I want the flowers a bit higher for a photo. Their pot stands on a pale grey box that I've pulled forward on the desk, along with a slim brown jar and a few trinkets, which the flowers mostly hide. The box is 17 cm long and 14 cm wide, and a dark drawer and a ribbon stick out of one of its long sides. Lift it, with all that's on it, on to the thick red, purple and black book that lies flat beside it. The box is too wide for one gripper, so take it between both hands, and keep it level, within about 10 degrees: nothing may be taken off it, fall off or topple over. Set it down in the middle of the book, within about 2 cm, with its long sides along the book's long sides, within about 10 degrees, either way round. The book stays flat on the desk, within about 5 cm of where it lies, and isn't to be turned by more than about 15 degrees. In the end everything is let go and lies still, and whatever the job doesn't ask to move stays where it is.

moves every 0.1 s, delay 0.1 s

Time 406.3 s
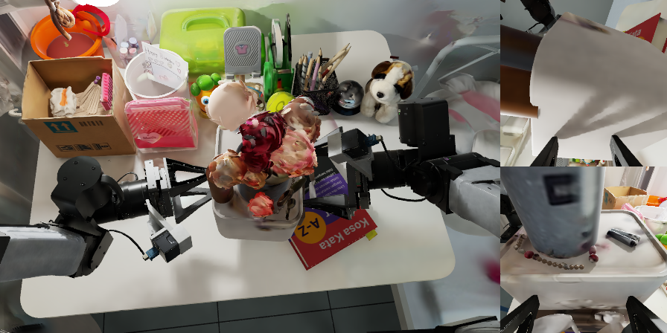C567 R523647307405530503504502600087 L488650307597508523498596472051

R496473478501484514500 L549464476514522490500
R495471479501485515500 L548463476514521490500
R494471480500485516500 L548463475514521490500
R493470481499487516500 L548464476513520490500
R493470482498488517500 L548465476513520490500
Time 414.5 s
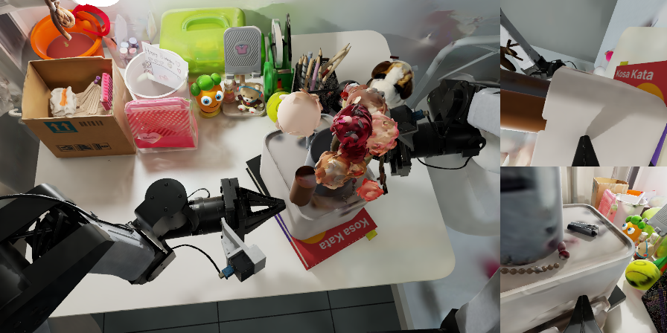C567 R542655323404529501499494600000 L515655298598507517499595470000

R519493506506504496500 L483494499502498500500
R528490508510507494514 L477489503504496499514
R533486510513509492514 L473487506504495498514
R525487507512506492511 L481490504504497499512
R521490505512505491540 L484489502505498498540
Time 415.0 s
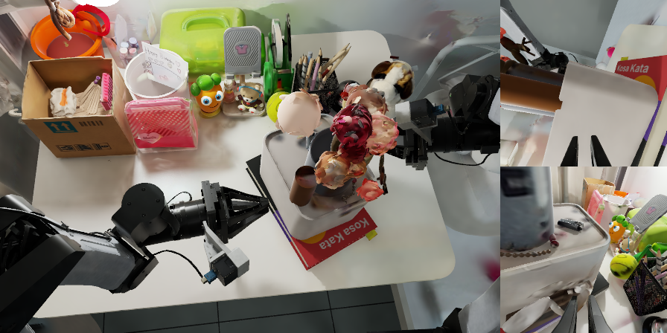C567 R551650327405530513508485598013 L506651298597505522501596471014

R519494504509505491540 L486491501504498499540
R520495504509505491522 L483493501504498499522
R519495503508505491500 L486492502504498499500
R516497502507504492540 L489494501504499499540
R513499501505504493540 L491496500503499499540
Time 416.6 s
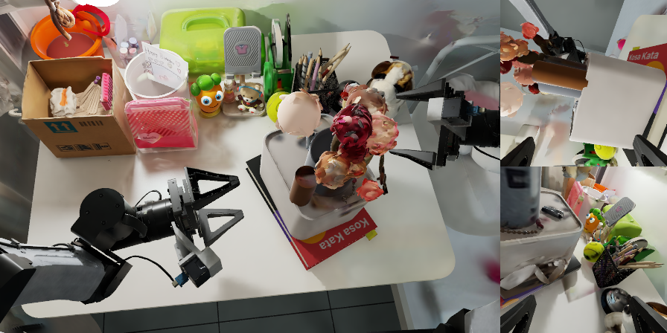C567 R562646331411536527516468593094 L497645298596501527505597478094

R503500499501501496500 L499503501
R502500499 L500503501
L500503500
R500502499 L500503500
R500502500 L500503500
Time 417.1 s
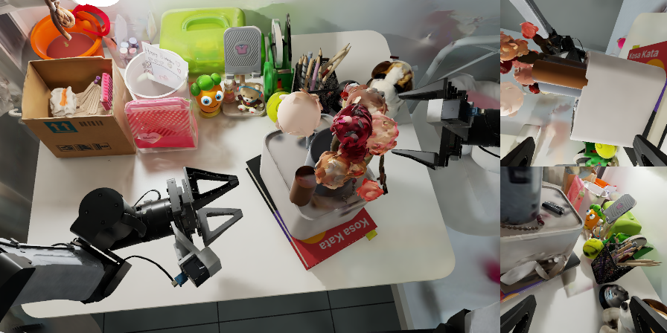C567 R563645330412539528515466593094 L497645298596501527505598479094

L501503500
L501503500
L500501500
hold
hold
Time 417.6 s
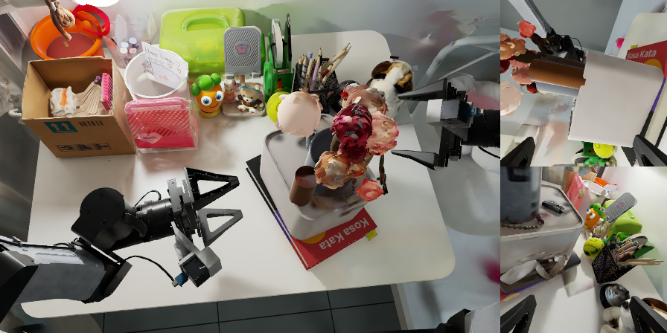C567 R563645330412539529515466593094 L497646298596502527505597478094

hold
hold
hold
hold
hold
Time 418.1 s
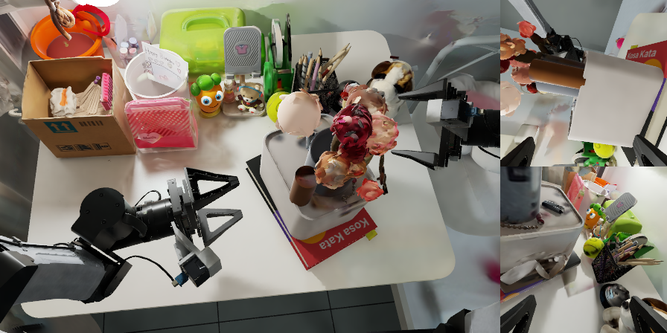C567 R563645330412539529515466593094 L497646298596502527505597478094

hold
hold
hold
hold
hold
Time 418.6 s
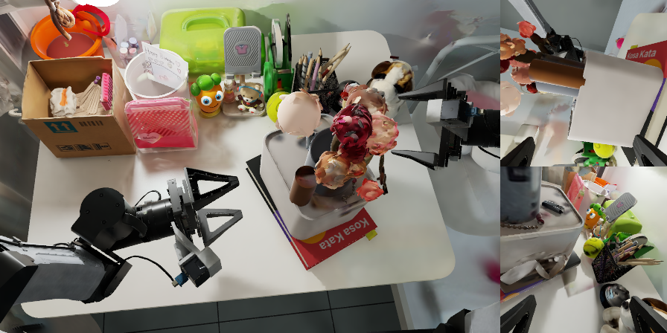C567 R563645330412539529515466593094 L497646298596502527505597478094

done
